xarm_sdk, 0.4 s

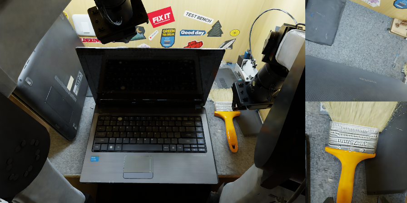R 283 -258 91, 23 2 -97, 9 -100 0, 45. L 339 52 269, 46 -6 -89, 28 -94 21, 0. Camera -80 -2 550, 64 -1 -77, -1 -100 1
right.set_servo_cartesian([283.0, -258.2, 91.0, -180.0, -13.6, 4.9])
right.set_gripper_position(415)
left.set_servo_cartesian([339.0, 51.5, 268.6, 166.6, -24.1, 22.4])
left.set_gripper_position(0)

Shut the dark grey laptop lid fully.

right.set_gripper_position(423)
left.set_servo_cartesian([333.5, 48.3, 247.0, 173.7, -18.8, 5.8])
